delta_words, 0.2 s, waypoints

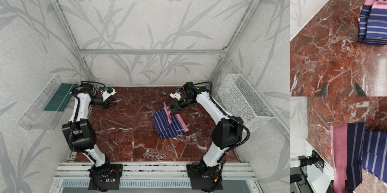R 158 681 439, -73 68 -3, 67 72 18, 12. L -211 647 486, 77 55 32, 40 -2 -92, 35. Camera 887, -1 77 63, 100 1 0

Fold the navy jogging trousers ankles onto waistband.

R right 48 down 55 away 4 tipnear 5 ccw 4 tipleft 9 close 12 L right 0 tipaway 0 open 1
